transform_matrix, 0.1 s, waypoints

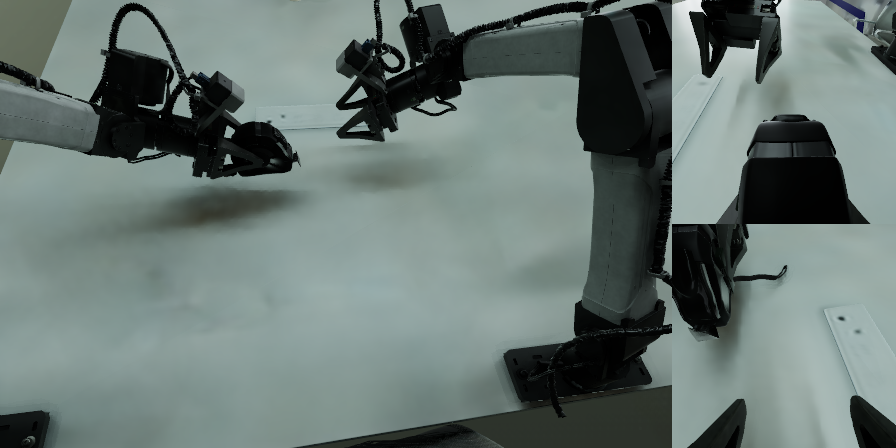R 447 -122 96, 10 83 -55, 99 -13 -2, 71. L 371 35 102, -1 -94 -34, -100 -1 6, 45. Camera -90 1 566, 55 -14 -83, -14 -99 7
right matrix: 0.087 0.991 0.104 0.447 0.538 -0.135 0.832 -0.122 0.838 -0.016 -0.545 0.096; gripper: 0.071
left matrix: 0.064 -0.998 -0.014 0.371 -0.340 -0.009 -0.940 0.035 0.938 0.065 -0.340 0.102; gripper: 0.045

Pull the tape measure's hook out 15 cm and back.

right matrix: 0.094 0.991 0.100 0.442 0.545 -0.135 0.827 -0.160 0.833 -0.023 -0.553 0.112; gripper: 0.075
left matrix: 0.008 -1.000 -0.003 0.329 -0.304 0.000 -0.953 0.015 0.953 0.008 -0.304 0.131; gripper: 0.000
